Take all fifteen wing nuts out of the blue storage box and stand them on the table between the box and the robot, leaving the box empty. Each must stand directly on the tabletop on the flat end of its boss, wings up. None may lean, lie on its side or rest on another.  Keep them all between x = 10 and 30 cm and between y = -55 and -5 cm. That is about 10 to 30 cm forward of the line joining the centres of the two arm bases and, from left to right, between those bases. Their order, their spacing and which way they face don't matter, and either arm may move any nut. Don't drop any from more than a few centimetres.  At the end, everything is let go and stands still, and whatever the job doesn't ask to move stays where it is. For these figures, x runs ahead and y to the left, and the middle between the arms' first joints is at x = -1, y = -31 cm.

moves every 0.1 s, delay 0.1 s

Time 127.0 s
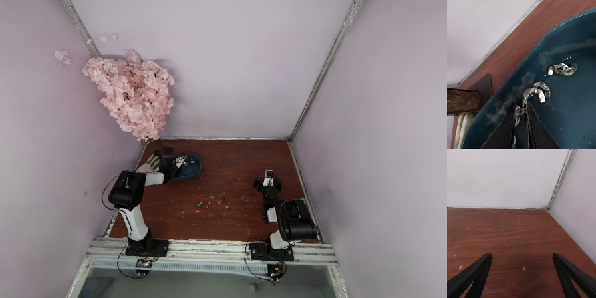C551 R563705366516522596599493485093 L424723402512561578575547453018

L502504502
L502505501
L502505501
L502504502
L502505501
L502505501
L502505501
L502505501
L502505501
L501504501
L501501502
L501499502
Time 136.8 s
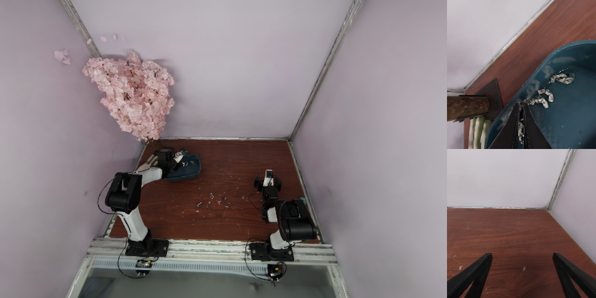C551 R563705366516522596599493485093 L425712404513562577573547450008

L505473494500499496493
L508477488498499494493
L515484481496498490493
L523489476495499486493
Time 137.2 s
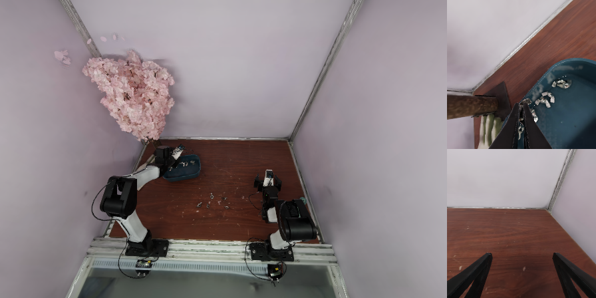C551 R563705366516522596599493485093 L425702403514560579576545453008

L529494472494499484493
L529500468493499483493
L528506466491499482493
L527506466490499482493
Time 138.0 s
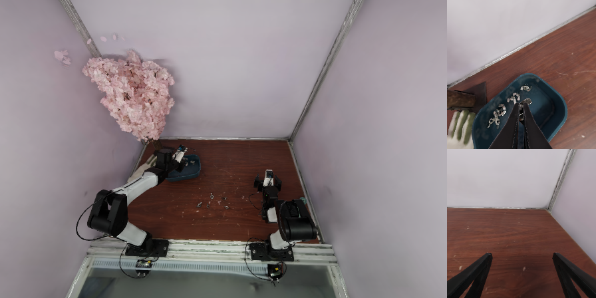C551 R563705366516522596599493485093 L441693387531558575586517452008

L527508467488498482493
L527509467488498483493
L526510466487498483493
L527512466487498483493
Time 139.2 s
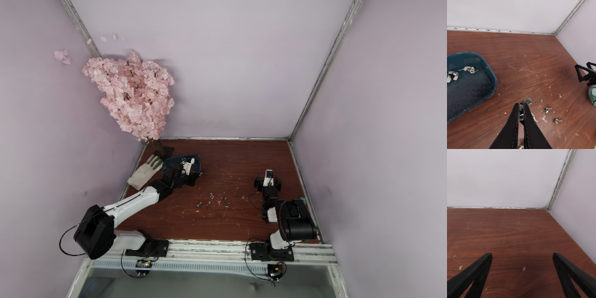C551 R563705366516522596599493485093 L466694359556558559583464457008

L525517471486497486493
L525515472486497486493
L525515472487497487493
L524515474487497487493
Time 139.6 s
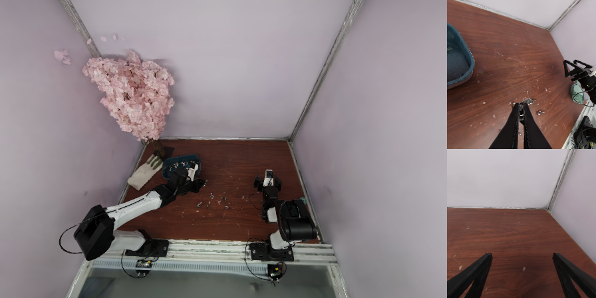C551 R563705366516522596599493485093 L474698350562559552578449464008

L524516474487497487493
L523519475486497488493
L523521475486497489493
L523525476485497490493
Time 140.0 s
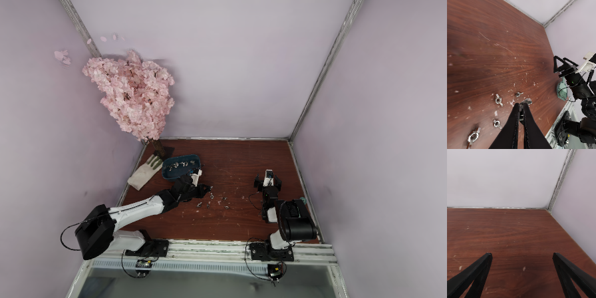C551 R563705366516522596599493485093 L481700342569557545572436471008

L523528475484497491493
L522528475484497491493
L522527475485497492493
L522527476485497492493
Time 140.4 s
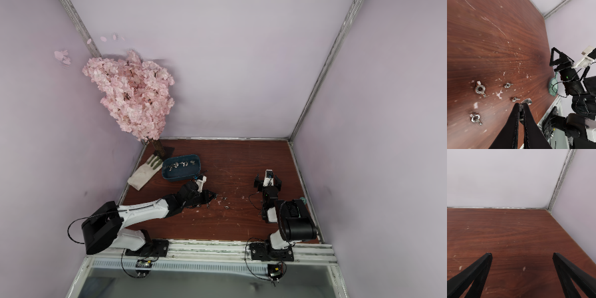C551 R563705366516522596599493485093 L489706334573557538566427482008

L521528476485497492493
L520529476484497493493
L520529475484497493493
L520527475484497493493
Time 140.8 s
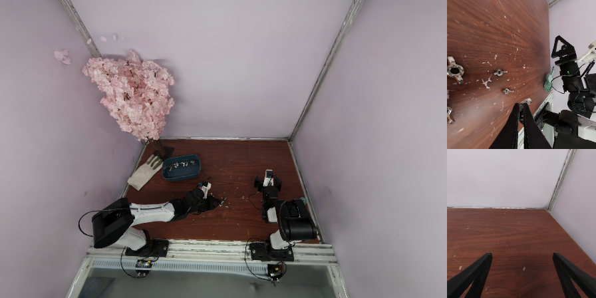C551 R563705366516522596599493485093 L496712326577557530561421493008

L519528476485497494493
L517529477485497495493
L513531481487497496493
L510530485490498497493
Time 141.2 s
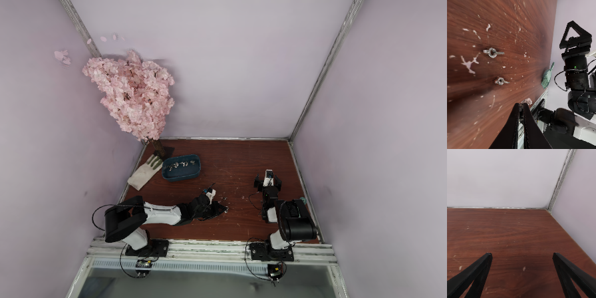C551 R563705366516522596599493485093 L502718319579556523557418505008

L505524490493498498493
L501523493495499499493
L498523494497499499493
L497525494
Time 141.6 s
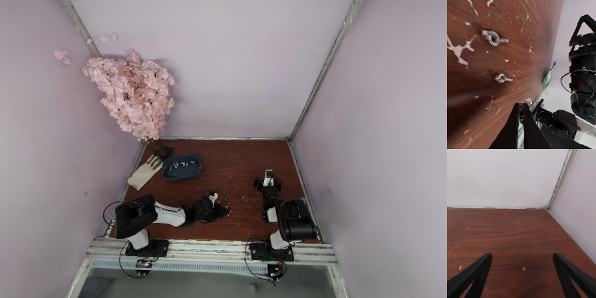C551 R563705366516522596599493485093 L505722318581555523554416509008

L495526493
L496522494
L496521494
L496519494
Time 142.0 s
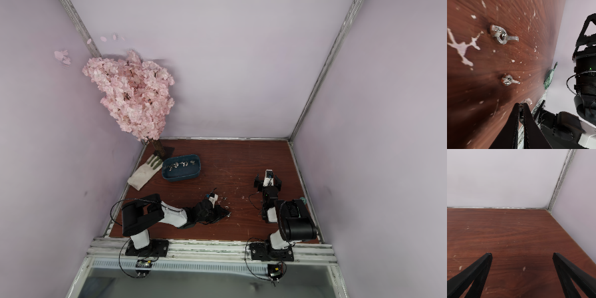C551 R563705366516522596599493485093 L505726318581554523553416510008

L494521494498500502493
L494521494498500503493
L494520493498500503493
L493519493498500503493
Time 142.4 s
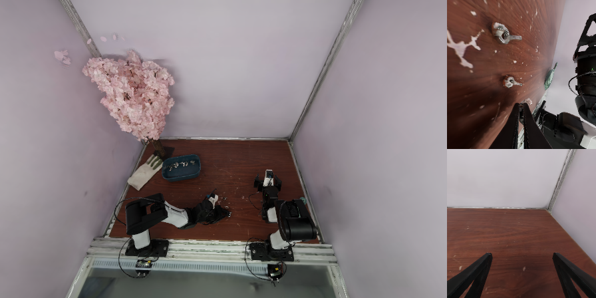C551 R563705366516522596599493485093 L505728318581554523553416510008

L493516493498501503493
L493516494498500503493
L493517494498500503493
L492517494498500503493
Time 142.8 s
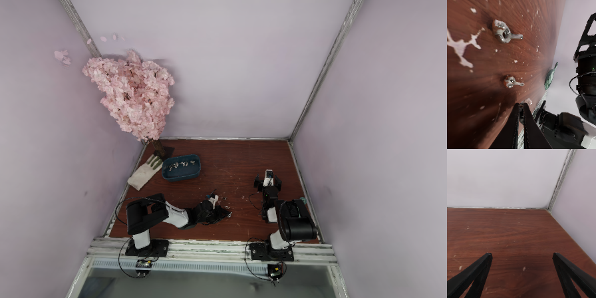C551 R563705366516522596599493485093 L506727318582553523553415510008

L492517494498500503493
L492517493497501504493
L492517493497500504493
L492517494498500504493
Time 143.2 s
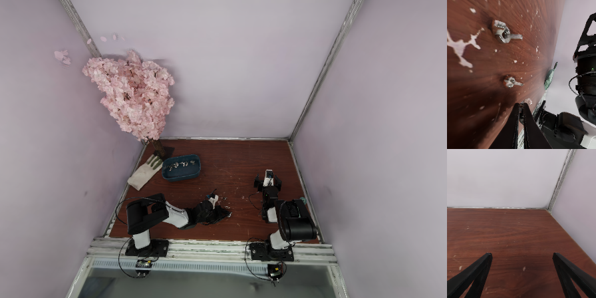C551 R563705366516522596599493485093 L506727318582553523552415510008

L492517494498500504493
L492517494498500504493
L492517494498500504493
L492517494498501504493
L492517494498501504493
L492517493498501504493
L492517494498500504493
L492517494498500504493
L492517494498500504493
L492517494498500504493
L492517494498500504493
L493515494498501503493
L495512495498501503493
L496511495
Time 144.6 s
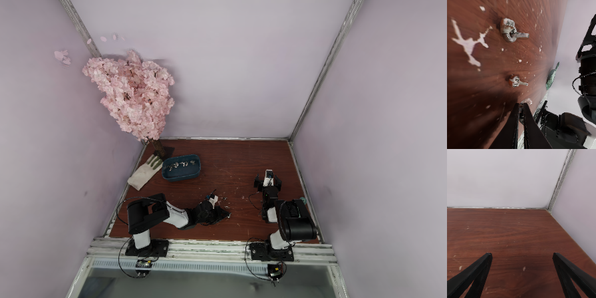C551 R563705366516522596599493485093 L505729317581554522553416510008

L495511496
L495511496
L495511496
L495511496
L495511496
L495511496
L496509497
L498506498
L498508498
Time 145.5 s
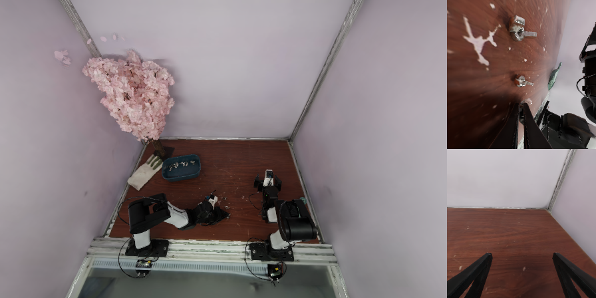C551 R563705366516522596599493485093 L504730317580555522554417511008

L498508498
L498508497
L497508497
L496508497
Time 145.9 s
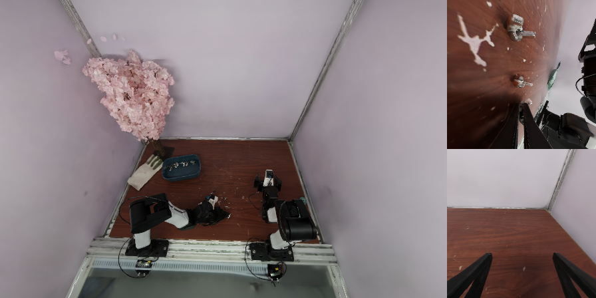C551 R563705366516522596599493485093 L505730317581554522553416510008

L496508497
L496508497
L496508497
L496508497
L496508497
L496508497
L496508497
L496507497
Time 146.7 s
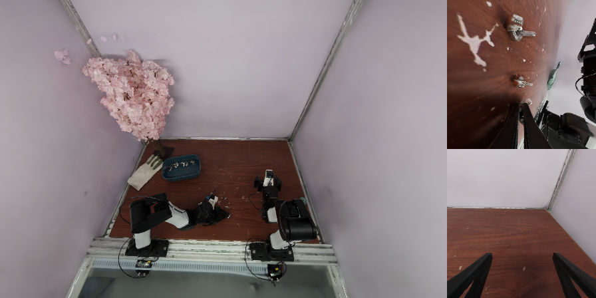C551 R563705366516522596599493485093 L505730317581554522553416510008

L496507498
L496507498
L497507497
L496507497
L496507497
L496507498
L496507497
L497507497
L496507497
L496507498
L496507498
L496507497
L496507497
L496507498499500503514
L496507498499500503508
L496507497499500503505
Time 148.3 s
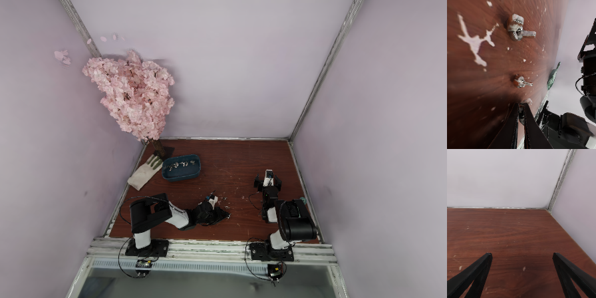C551 R563705366516522596599493485093 L505730317582553522552415510017

L496508497498500503500
L496508497498500503500
L496508497498500503500
L496507498499500503500
L496507498499500503500
L496507498499500503500
L491503496499500503500
L485499494499500503500
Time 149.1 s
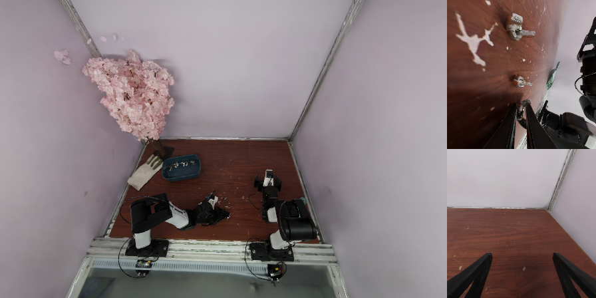C551 R563705366516522596599493485093 L505730317582553522552415510015

L480490492498500503500
L477481492498500503500
L483470497
L491458503501499499500
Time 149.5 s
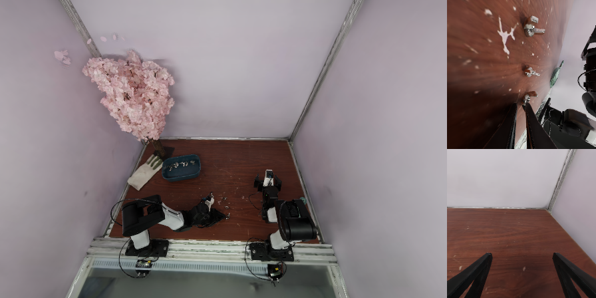C551 R563705366516522596599493485093 L497729313578559520557419512015

L493455513503497499500
L491457520504495500500
L487462529505493501500
L485464533506492501500
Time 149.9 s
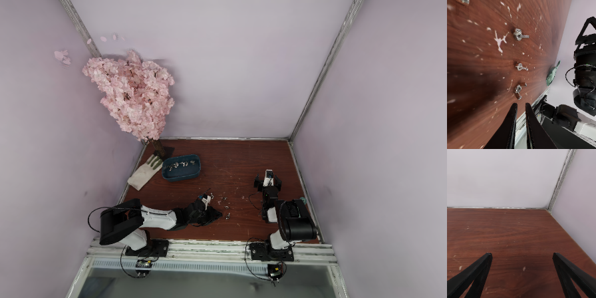C551 R563705366516522596599493485093 L494720315577560522559420514015

L483465535506492501500
L483464536507492501500
L483462537508492501500
L483462536508492501500
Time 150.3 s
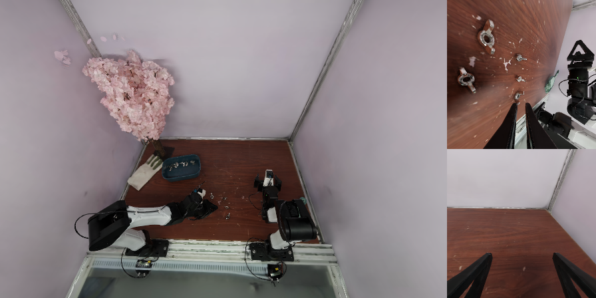C551 R563705366516522596599493485093 L487715324571564529561423518015

L482463537508492502500
L481463537509491502500
L480463538509491502500
L479463538509491502500
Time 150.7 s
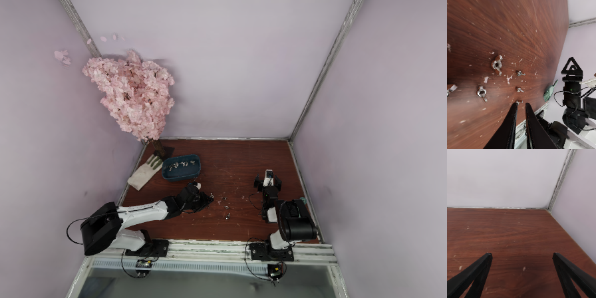C551 R563705366516522596599493485093 L481711332565567536564426522015

L478463539509491503500
L478463539509491503500
L477465538509492503500
L476466538509492503500
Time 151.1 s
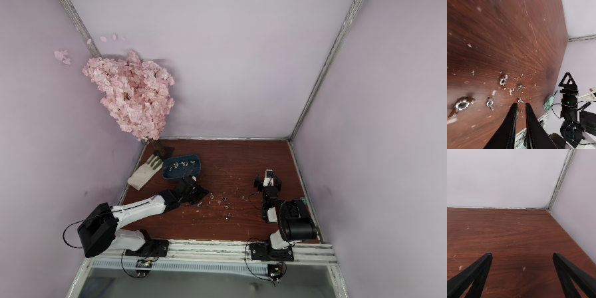C551 R563705366516522596599493485093 L474707342558570542566430526015

L475468538509491504500
L476469539509491504500
L476472539509491504500
L475475540508491505500
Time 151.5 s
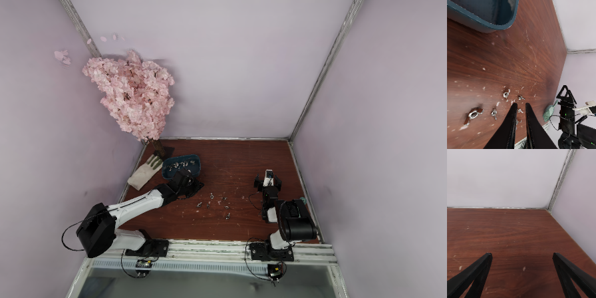C551 R563705366516522596599493485093 L467703351550571549567432530015

L474479540507491506500
L474479540507491506500
L473480540507492506500
L472482540507492506500
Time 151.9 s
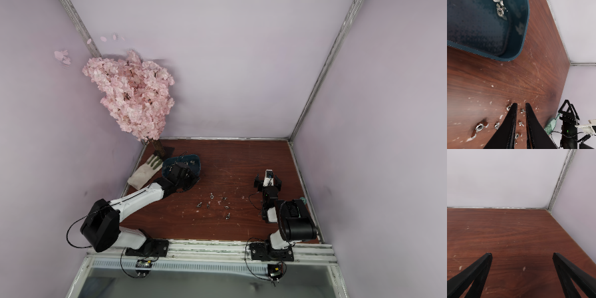C551 R563705366516522596599493485093 L460703361541574553569437536015

L472483540507491506500
L473483540508491506500
L473484540508491506500
L472485541508491507500
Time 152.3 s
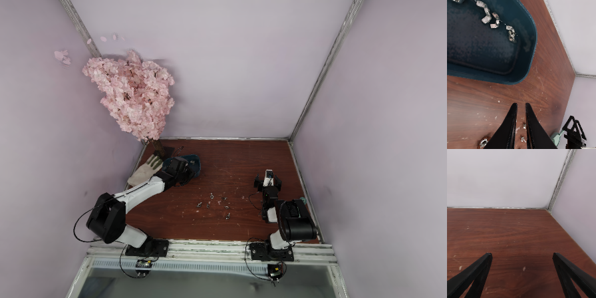C551 R563705366516522596599493485093 L453704370531577556570441541015

L471486542507491507500
L471487541507492507500
L471488541507492507500
L471489540506492507500
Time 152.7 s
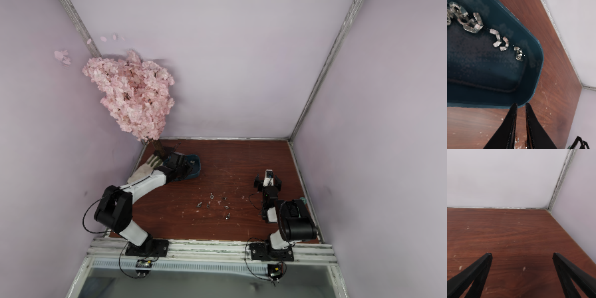C551 R563705366516522596599493485093 L446707380522579558570446547015

L471490540506491507500
L471490540506491507500
L470491539506491507500
L471492538506492507500
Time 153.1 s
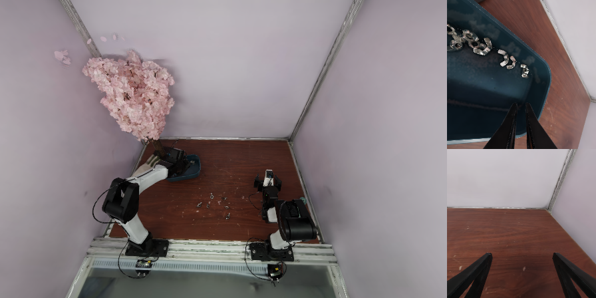C551 R563705366516522596599493485093 L439711389513581558570451553015

L476488530506494506500
L479488527506494505500
L481487526506495505500
L481487527506495504500
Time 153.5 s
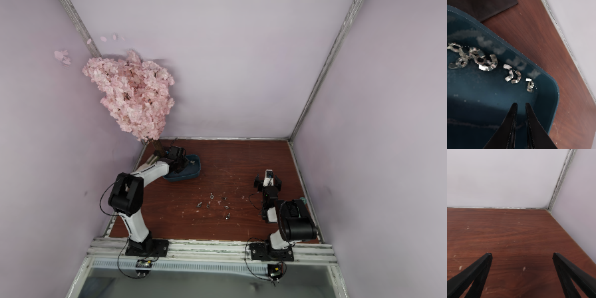C551 R563705366516522596599493485093 L435715395506581558569455556015

L481487525506495504500
L483487521506496504500
L486487519506496503500
L487487518506497503500
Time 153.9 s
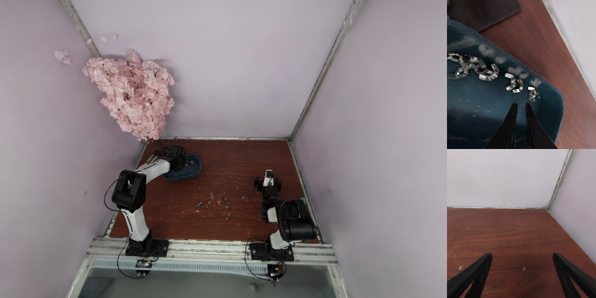C551 R563705366516522596599493485093 L432717397503582557569457558015

L487487519507497502500
L487486520507497502500
L488484520508497502500
L489481520508497502500
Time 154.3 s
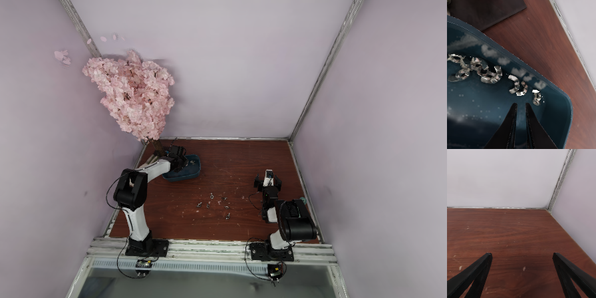C551 R563705366516522596599493485093 L431720398502583555569459560015

L491479519509497502500
L491477519509498501500
L491478519509498501500
L492478518509498501500
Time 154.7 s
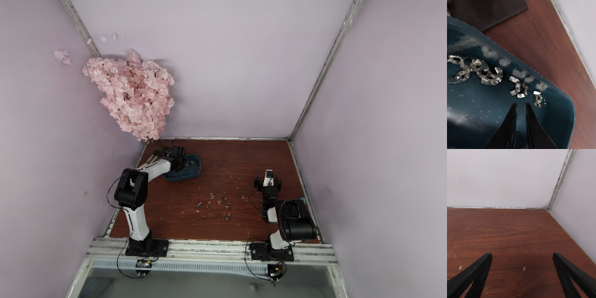C551 R563705366516522596599493485093 L431720398501583556569459559015

L492478518508498501500
L492478518508498501500
L492478518508498501500
L492479517508498501500
L492480516508498501500
L492480516508498501500
L491480516508498501500
L492480516508498501500
L492480516508498501500
L491480516508498501500
L491480516508498501500
L492480516508498501500
L492480516508498501500
L491480516508498501500
L491480516508498501500
L491480516508498501500
L492480516507498501500
L492480516507498501500
L493481515507498501500
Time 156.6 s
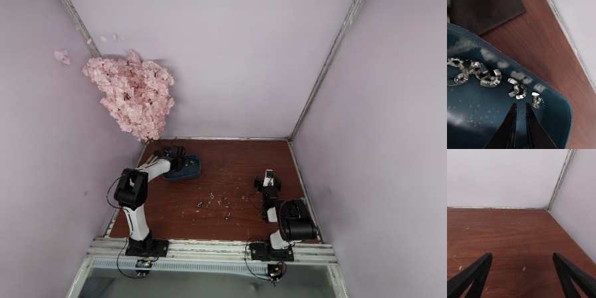C551 R563705366516522596599493485093 L430719400501582557569458559015

L494484512506498501500
L494485511506498501500
L495485511506499501500
L495485511506499501500
L495485511505499501500
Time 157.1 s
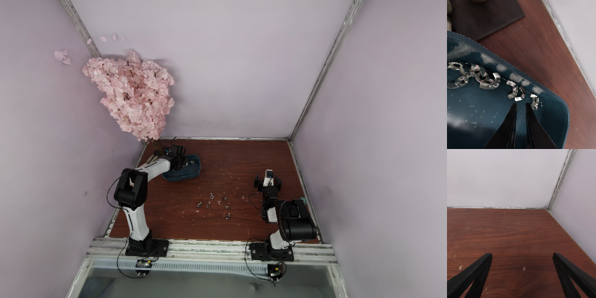C551 R563705366516522596599493485093 L430719400500582558569458559015

L495486510505499501500
L495486510505498501500
L495486510505498501500
L495486510505498501500
L495486510505499500500
L495486510505499500500
L496486510505499500500
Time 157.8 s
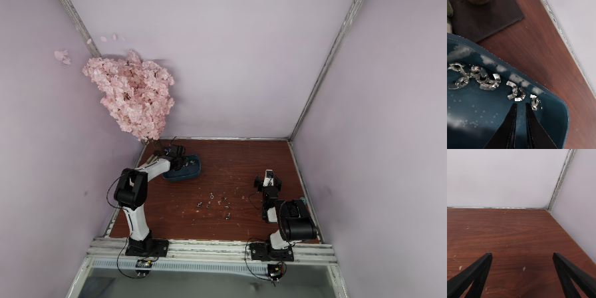C551 R563705366516522596599493485093 L430718400500581558569458559015

L497487509505499500500
L498486509505499500500
L497487509505499500500
L497487509504499500500
L498487508504499500500
L498487508504499500500
L497489507504499500500
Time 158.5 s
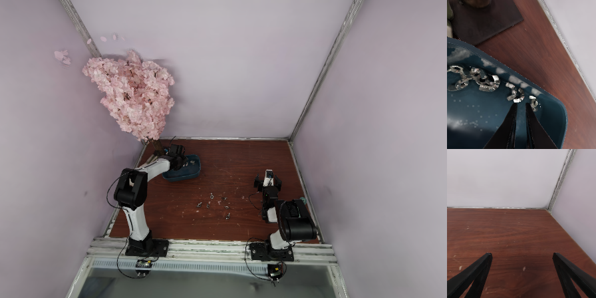C551 R563705366516522596599493485093 L430718401500581559569457559015

L497489507504499500500
L497489507504499500500
L497489507504499500500
L496494507504499500507
L495499507504499500507
L495504506503499501500
L495509504
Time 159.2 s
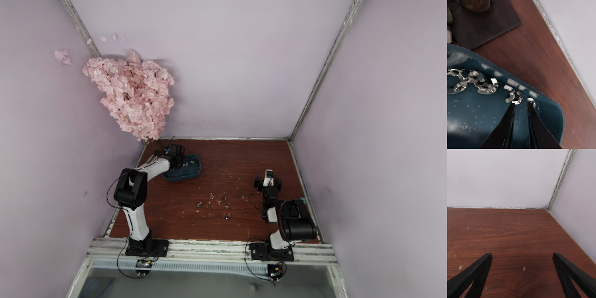C551 R563705366516522596599493485093 L429716403500579562568455558021

L495515501501499501500
L495518499
L495516497
L496514498
